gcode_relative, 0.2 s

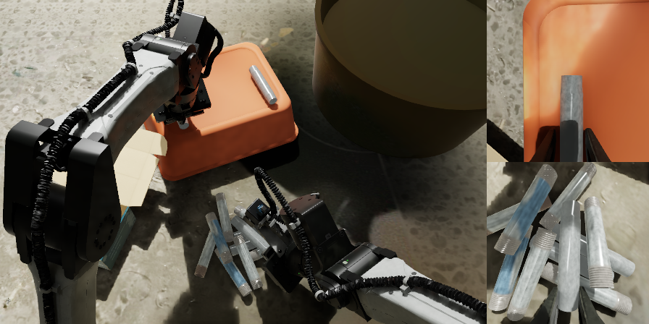R 220 -56 36, 38 41 -83, 74 -68 0, 20. L 483 121 115, 40 17 -90, 36 -93 -2, 29. Camera 0 4 720, 51 -2 -86, -1 -100 1

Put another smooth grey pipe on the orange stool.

T1 G91 G1 X0.0 Y0.0 Z0.0 A0.1 B0.1 C-0.1 S0.0
T2 G91 G1 X-0.4 Y0.5 Z-0.2 A0.0 B0.0 C0.0 S27.8
